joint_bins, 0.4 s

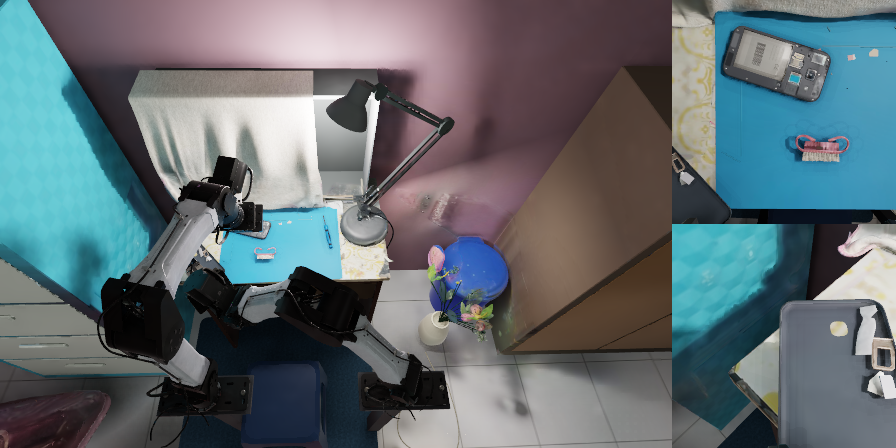R joints 68 128 77 15 20 14, 271 281 58, 61 59 -53, 69 -72 -2, 1. L joints -14 91 81 -58 -6 -14, 362 161 189, 39 1 -92, 2 -100 0, 85. Camera -168 -46 977, 55 -3 -83, -3 -100 2

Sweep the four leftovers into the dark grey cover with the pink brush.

132 165 194 84 161 160 0 129 128 132 124 128 128 231
